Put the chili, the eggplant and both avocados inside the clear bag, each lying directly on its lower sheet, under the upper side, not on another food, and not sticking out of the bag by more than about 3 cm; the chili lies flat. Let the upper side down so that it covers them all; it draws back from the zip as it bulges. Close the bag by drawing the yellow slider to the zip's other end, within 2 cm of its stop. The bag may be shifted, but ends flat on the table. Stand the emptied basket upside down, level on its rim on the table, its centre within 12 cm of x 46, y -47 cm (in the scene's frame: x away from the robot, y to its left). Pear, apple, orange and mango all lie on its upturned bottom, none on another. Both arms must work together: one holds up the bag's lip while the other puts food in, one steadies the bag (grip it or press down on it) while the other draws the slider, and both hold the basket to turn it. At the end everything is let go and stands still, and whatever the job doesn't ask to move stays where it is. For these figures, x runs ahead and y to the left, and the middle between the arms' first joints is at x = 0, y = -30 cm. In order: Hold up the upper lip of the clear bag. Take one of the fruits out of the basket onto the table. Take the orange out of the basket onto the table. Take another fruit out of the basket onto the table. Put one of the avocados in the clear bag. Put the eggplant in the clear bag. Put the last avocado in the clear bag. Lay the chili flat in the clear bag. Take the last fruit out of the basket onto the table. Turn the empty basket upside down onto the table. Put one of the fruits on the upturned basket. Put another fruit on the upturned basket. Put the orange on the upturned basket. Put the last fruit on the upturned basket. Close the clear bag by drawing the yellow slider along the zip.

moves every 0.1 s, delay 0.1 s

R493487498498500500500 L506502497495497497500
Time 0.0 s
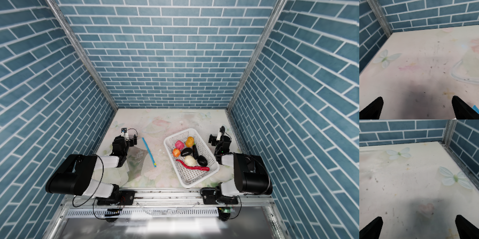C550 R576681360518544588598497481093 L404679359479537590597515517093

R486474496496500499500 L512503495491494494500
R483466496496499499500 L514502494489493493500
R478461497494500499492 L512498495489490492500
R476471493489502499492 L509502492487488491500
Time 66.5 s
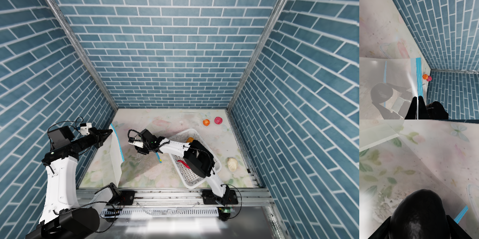C550 R431679335431568524516482597064 L405628336545540580536410525003

R446493503502485512490
R456493500502487511490
R465498497501488509490
R471498495500490508490
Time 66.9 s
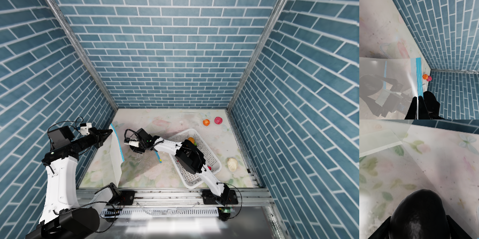C550 R420683338427565518507481598064 L405628336545540580536410525003

R470496497500491509490
R472495497500492508490
R475494496500492508490
R479489495500493508490
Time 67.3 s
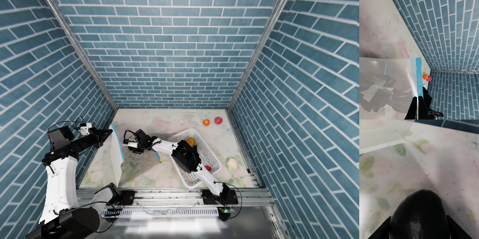C550 R415689339425564515502480598064 L405628336545540580536410525003

R483488494500494507490
R485488494500495507490
R485489495500496508490
R485492495499496508490
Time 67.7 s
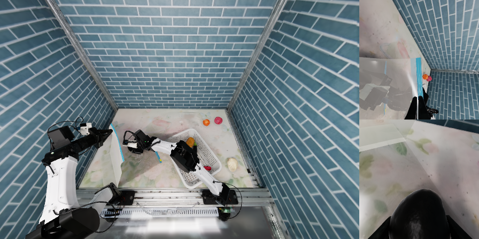C550 R414691339425564514501480598064 L405628336545540580536410525003

R485493495500496508490
R486493494499496507490
R486491494499496507490
R487489494499496507490
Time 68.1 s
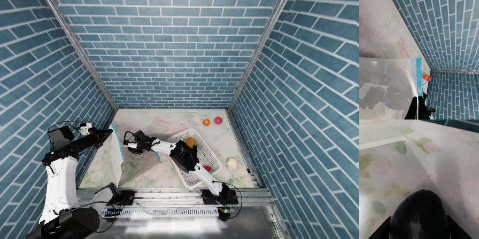C550 R414692339424564514501480598064 L405628336545540580536410525003

R487489494499496507490
R487490494499496507490
R488490494499496507490
R488489494499497506490
R488490494499497506490
R488490494499497506490
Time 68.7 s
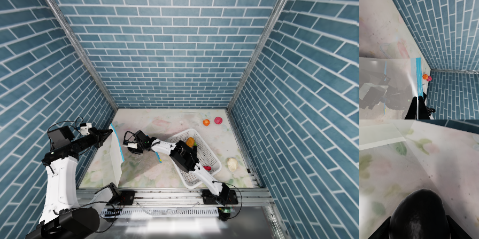C550 R413692339424563514501480598064 L405628336545540580536410525003

R488490494499497506490
R488490494499497506490
R488490494499497506490
R489490494499497506490
R491490495499497505490
R493491497499498504490
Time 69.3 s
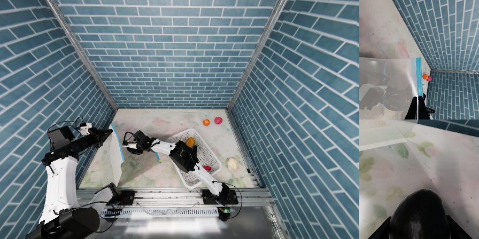C550 R412692338422561512499480598064 L405628336545540580536410525003

R495492499
R496492500
R496492501
R496492501
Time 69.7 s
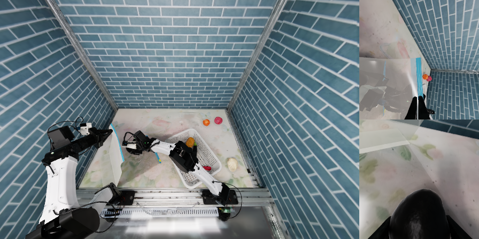C550 R411691337421561511498481598064 L405628336545540580536410525003

R496492501
R496492501
R497492501
R497493501
R498495500
R499496500
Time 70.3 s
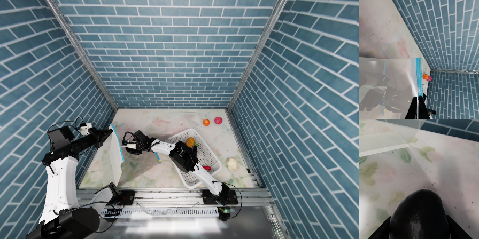C550 R411690338420560510498481598064 L405628336545540580536410525003

R499496500
R499497500
R499497500500501500518
R499497500500500500518
R499497501500501500516
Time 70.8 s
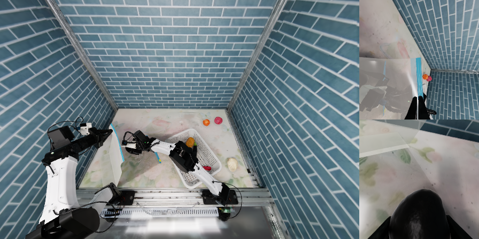C550 R411690338420559510498481598073 L405628336545540580536410525003

R500498500
hold
hold
R514481498
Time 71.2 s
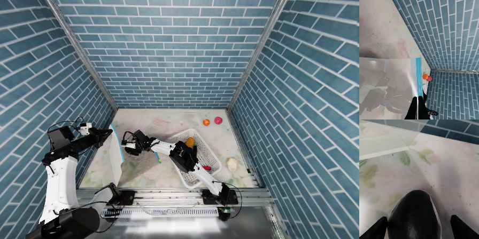C550 R410689338420559511498480598081 L405628336545540580536410525003

R526462496499502499500
R543451494495509499491
R552433496494516501491
R538438501496515503486
